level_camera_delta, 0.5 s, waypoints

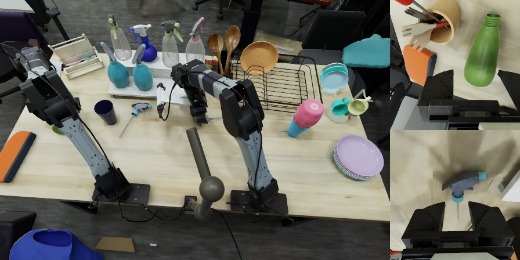R 45 798 522, 25 97 2, -11 0 99, 48. L -553 783 504, -18 94 -28, 96 23 16, 92. Camera 849, 1 87 49, 100 -1 0

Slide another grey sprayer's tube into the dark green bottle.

R509535504503499502499 L501544496499499500501
